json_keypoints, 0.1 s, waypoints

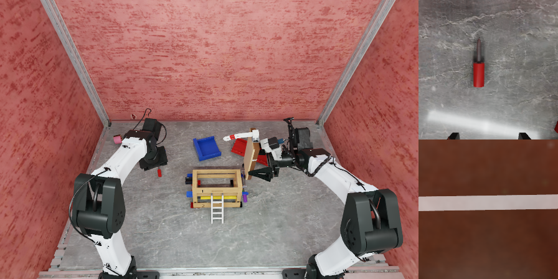R 328 -104 239, 2 99 -17, 100 -1 3, 82. L 400 248 118, 26 -1 -96, 27 -96 8, 41. Camera -101 51 885, 63 -2 -77, -1 -100 1
{"right": {"points": [326.0, -222.6, 259.2, 276.9, -103.8, 237.4, 378.7, -104.8, 240.7]}, "left": {"points": [368.6, 248.6, 233.8, 408.5, 218.1, 120.6, 391.7, 277.0, 115.5]}}

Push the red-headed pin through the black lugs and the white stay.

{"right": {"points": [326.4, -225.4, 257.9, 294.9, -106.8, 241.6, 356.0, -106.4, 241.1]}, "left": {"points": [371.9, 247.3, 221.6, 410.3, 224.6, 105.9, 394.1, 284.4, 105.5]}}
